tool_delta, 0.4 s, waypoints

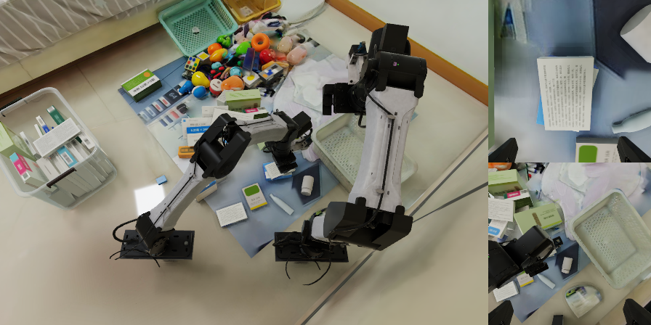R 248 527 439, 3 88 48, 100 -2 -3, 94. L 132 892 482, 6 100 6, 40 3 -92, 87. Camera 998, 0 88 47, 100 0 0

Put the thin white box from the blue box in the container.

R500500500500500500501 L509496533501503498501
